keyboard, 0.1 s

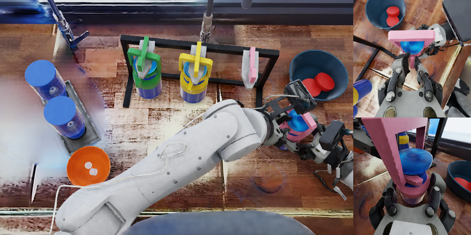R 298 816 312, -75 9 65, 65 0 76, 83. L 258 758 288, 64 71 30, 43 -1 -90, 10. Camera 893, 0 92 38, 100 0 0

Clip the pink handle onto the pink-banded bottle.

R> x8 L> d3 w1 x10
